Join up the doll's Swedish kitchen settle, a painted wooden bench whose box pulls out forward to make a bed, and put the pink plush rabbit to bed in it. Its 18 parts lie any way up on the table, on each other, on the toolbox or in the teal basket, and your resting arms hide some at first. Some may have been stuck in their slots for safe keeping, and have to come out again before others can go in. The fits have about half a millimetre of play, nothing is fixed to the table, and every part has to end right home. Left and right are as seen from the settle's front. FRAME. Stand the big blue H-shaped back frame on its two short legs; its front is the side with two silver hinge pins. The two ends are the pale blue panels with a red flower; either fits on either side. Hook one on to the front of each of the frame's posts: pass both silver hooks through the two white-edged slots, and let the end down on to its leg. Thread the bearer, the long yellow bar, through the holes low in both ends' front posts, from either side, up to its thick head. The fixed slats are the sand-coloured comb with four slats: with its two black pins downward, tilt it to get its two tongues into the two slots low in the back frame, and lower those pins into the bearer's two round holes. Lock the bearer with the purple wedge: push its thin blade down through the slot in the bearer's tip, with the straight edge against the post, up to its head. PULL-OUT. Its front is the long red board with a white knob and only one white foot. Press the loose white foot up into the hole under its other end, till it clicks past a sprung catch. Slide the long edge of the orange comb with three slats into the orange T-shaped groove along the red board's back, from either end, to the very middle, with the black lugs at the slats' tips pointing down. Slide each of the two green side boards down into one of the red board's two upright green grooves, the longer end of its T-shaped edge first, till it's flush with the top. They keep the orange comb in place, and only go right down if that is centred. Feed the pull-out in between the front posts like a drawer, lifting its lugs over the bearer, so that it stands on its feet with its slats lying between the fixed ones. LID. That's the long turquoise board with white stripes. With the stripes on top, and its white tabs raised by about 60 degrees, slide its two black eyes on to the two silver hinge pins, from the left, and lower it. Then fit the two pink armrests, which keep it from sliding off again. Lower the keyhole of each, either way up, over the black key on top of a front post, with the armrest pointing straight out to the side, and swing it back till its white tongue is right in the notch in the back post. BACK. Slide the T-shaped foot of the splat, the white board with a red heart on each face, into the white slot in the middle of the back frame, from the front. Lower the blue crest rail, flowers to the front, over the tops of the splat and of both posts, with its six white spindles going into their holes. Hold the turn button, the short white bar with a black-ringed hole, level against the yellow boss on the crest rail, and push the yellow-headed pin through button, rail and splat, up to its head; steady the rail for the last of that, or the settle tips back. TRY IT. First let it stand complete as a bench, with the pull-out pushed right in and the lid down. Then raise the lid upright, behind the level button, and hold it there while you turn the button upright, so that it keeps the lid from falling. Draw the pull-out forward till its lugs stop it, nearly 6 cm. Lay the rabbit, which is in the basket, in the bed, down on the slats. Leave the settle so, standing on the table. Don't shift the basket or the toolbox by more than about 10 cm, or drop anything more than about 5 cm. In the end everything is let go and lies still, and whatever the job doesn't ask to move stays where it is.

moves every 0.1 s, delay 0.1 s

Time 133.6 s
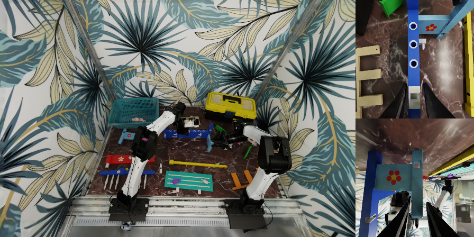C550 R560695366413549501499501400036 L522703389551586499499500400034

L500496500
L500496500
L500497500
hold
hold
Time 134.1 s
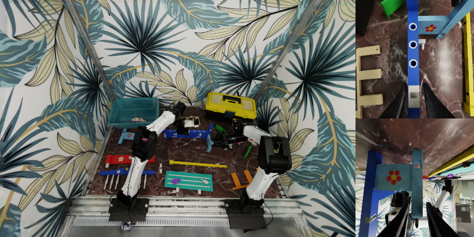C550 R560695366413549501499501400036 L522702389551586499499500400034

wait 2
R510495501 L495492500
R519490501500501501500 L490484500
R525486501 L486476500
R529486500 L483470503
R520492496 L482463505503499499508
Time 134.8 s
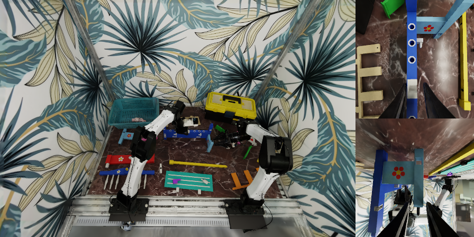C550 R565692366413549503497502400036 L519698388550586499500499400034

R510499495 L481460506505498499508
R503504494497498500500 L482459506505497498500
R502506497497499500500 L480458506506496498500
R502506499 L479459508507494498500
R503506500 L478461507506494498500
